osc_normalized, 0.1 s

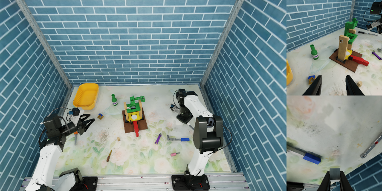R 321 -332 104, -6 -27 -96, 68 -72 16, 16. L 287 242 226, 68 -68 -27, -71 -71 1, 41. Camera -126 -45 914, 64 -1 -77, -2 -100 0

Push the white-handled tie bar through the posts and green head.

[-0.003, 0.002, -0.002, 0.000, 0.007, 0.000, 1.00, 0.000, 0.000, 0.000, 0.000, 0.000, 0.000, 0.11]
